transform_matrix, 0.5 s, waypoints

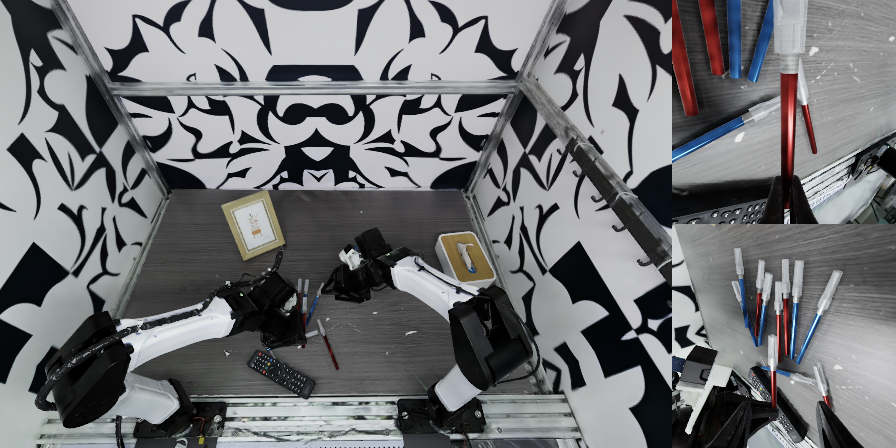R 268 -49 111, 0 70 -71, -2 -71 -70, 45. L 161 28 67, -4 -51 -86, 5 -86 51, 7. Camera -121 -45 885, 63 -2 -78, -2 -100 1
right matrix: 1.000 -0.018 0.005 0.268 -0.016 -0.709 0.705 -0.049 -0.009 -0.705 -0.709 0.111; gripper: 0.045
left matrix: 0.998 0.050 -0.038 0.161 0.024 -0.862 -0.507 0.028 -0.058 0.505 -0.861 0.067; gripper: 0.007

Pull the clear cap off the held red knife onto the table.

right matrix: 1.000 -0.017 -0.002 0.265 -0.009 -0.648 0.761 -0.026 -0.015 -0.761 -0.648 0.108; gripper: 0.046
left matrix: 1.000 0.007 -0.002 0.167 0.005 -0.827 -0.563 0.021 -0.005 0.563 -0.827 0.080; gripper: 0.000
